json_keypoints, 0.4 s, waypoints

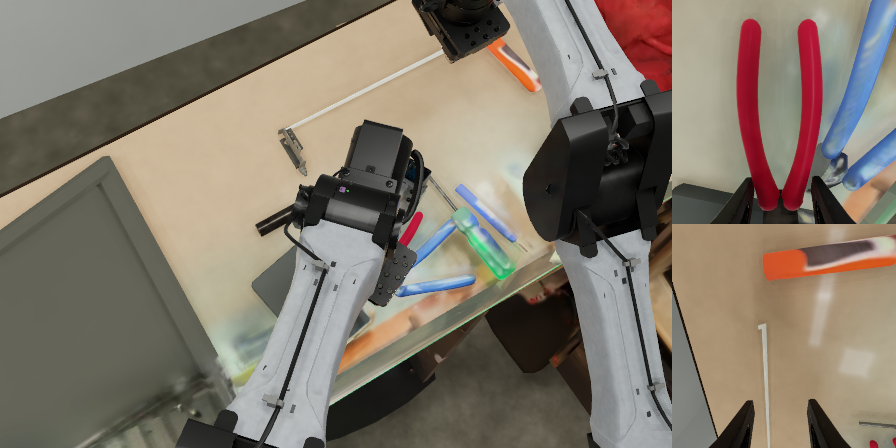R 512 -360 88, 15 -4 -99, -99 -1 -15, 40. L 334 -142 25, 6 -14 -99, -91 -42 0, 43. Camera 153 1 775, 31 -18 -94, -51 -86 0
{"right": {"points": [493.9, -354.7, 206.5, 541.5, -359.8, 92.5, 482.3, -360.5, 83.5]}, "left": {"points": [326.9, -124.8, 143.1, 306.1, -155.0, 24.6, 362.9, -129.0, 24.5]}}

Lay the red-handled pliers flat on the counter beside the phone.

{"right": {"points": [492.9, -355.3, 218.5, 544.5, -360.3, 106.2, 485.9, -360.4, 95.1]}, "left": {"points": [327.0, -124.8, 143.5, 306.3, -154.9, 25.0, 362.7, -129.1, 24.8]}}
